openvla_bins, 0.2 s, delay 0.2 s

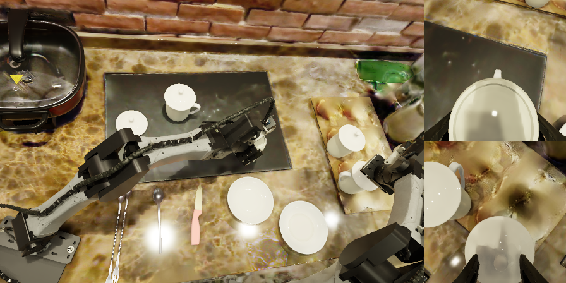R 487 96 877, 15 7 99, 71 68 -15, 48. L 125 4 904, 51 2 86, 46 84 -29, 79. Camera 862, 20 -41 -89

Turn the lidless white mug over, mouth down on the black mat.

128 128 128 128 128 128 133 129 127 128 129 130 128 104
